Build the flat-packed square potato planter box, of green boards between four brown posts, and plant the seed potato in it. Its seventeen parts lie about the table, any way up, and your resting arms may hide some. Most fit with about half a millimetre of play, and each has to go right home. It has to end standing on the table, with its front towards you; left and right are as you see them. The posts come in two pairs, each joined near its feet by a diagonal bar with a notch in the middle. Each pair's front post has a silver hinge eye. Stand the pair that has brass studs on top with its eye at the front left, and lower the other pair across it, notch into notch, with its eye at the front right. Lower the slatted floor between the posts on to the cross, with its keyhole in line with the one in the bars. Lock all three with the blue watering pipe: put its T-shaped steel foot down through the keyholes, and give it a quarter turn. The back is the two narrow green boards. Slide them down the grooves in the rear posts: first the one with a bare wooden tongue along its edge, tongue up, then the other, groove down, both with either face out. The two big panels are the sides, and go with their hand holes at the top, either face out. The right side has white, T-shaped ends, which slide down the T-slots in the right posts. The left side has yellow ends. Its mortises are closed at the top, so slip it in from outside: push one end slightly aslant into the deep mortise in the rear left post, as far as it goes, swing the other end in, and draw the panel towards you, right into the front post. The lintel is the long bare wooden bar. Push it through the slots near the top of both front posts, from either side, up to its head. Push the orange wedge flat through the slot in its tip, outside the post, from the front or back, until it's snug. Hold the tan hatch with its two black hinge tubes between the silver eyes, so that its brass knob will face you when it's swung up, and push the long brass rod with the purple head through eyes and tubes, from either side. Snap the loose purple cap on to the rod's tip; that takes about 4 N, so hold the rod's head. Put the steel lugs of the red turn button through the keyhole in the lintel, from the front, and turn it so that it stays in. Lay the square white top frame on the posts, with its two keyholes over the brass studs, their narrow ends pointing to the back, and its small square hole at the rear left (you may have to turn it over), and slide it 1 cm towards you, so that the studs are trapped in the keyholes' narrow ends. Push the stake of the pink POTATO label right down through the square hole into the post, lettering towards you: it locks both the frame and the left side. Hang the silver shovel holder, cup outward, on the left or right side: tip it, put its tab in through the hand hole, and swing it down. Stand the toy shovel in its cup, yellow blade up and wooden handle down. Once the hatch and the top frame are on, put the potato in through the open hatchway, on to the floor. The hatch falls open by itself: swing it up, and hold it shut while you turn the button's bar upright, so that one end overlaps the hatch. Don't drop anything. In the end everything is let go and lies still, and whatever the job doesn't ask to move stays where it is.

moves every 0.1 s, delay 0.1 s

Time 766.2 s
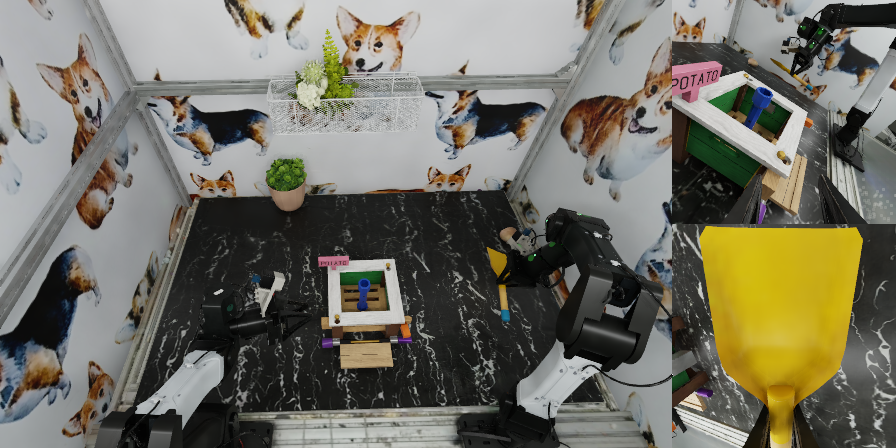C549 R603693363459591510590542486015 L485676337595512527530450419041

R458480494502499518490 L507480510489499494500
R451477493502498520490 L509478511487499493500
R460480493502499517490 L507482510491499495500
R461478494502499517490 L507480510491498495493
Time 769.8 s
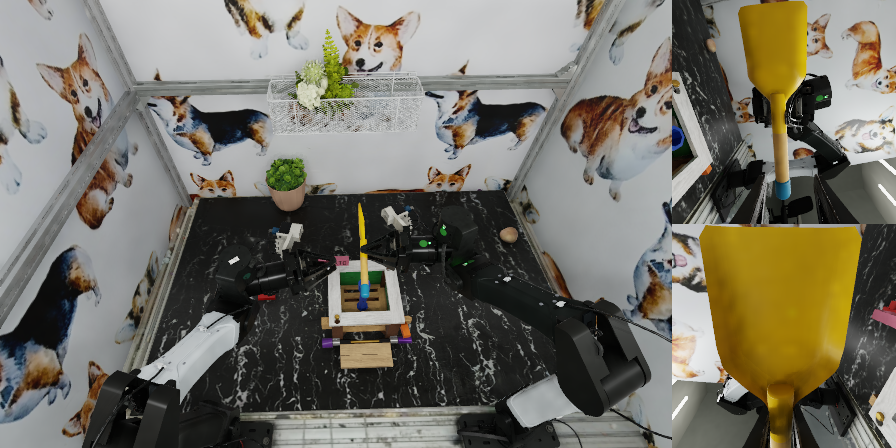C549 R513648356400504501504599517015 L499647349597496524501402481035

R490492503504500506490
R491492503504500506490
R493493503504500505490
R496494503504500504490
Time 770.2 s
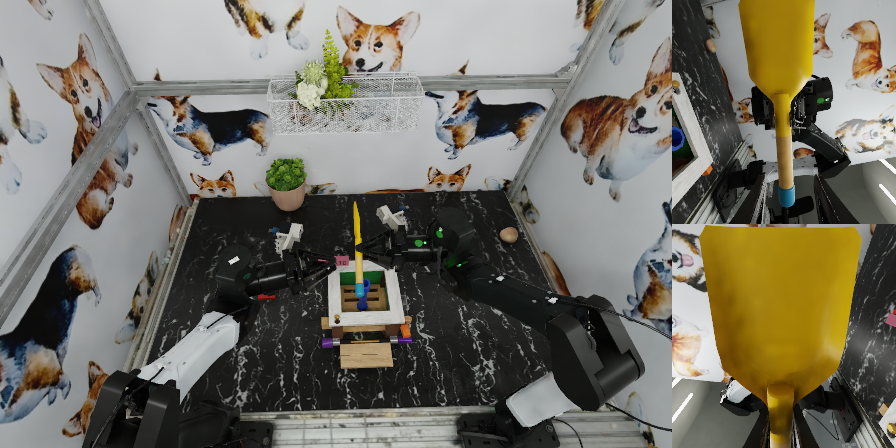C549 R510647356400500500500599517015 L499647349597496524501402480035

R498494503504501503490
R499495503504501503490
R499496503503501502490
R498496502504500502490
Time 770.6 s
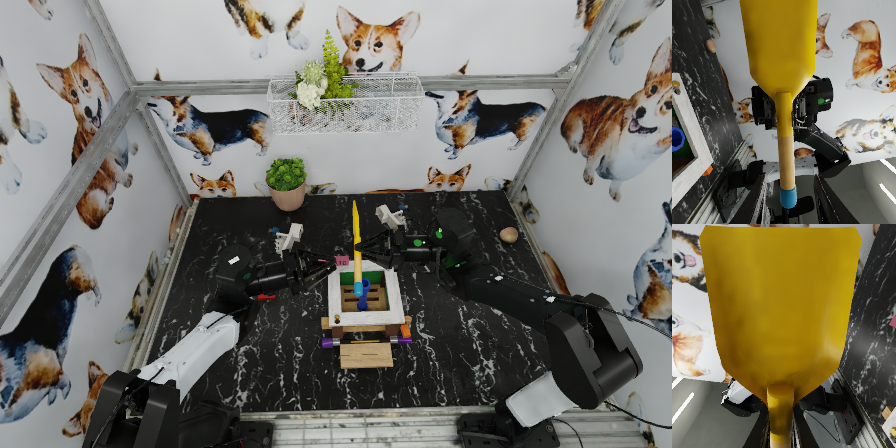C549 R510647356400499500499598517015 L499647349597496524501402480035

R499497502503500502490
R499497502
R499497501
R500498500
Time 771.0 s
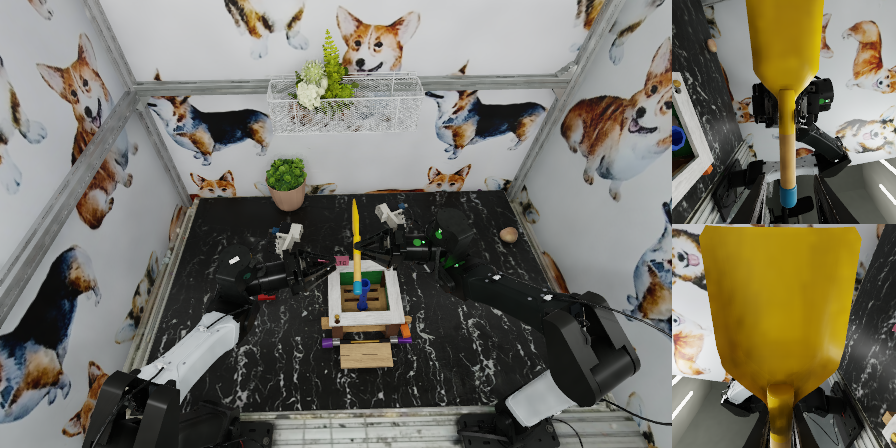C549 R510646357400498500498598520015 L499647349597497524501402481035

hold
hold
hold
hold
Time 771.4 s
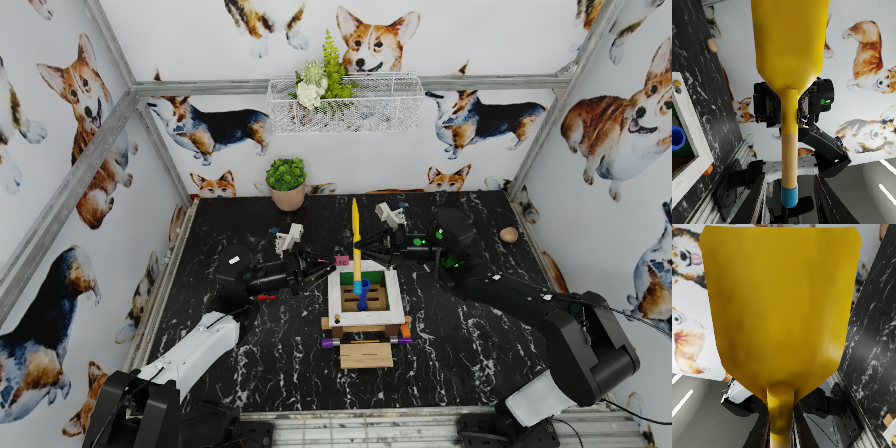C549 R510646357400497500497598521015 L499647349597497524501402481035

L511499502
L520499504
L524498505
L521499509
L516499511501497499500
